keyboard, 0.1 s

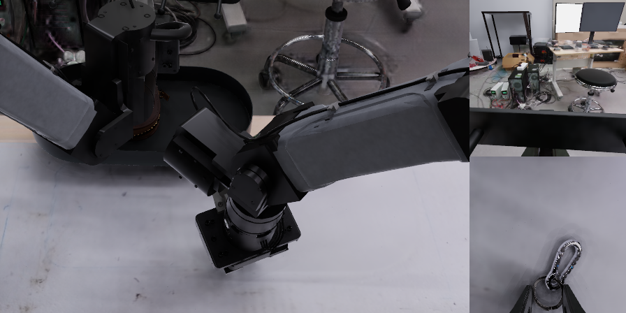R 37 683 486, -5 95 32, 92 -9 39, 30. L -95 518 734, -1 6 100, 100 1 1, 10. Camera 699, 3 73 68, 100 -4 0

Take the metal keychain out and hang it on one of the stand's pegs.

R> x6 L> x10
